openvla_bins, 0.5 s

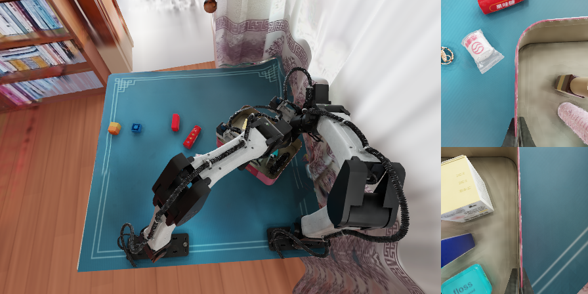R 208 -65 804, -39 5 92, 66 -68 32, 2. L 47 25 764, -33 12 94, 66 -68 32, 2. Camera 816, -1 -39 -92

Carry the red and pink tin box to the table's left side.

128 129 128 127 128 129 0 127 128 128 129 128 127 0
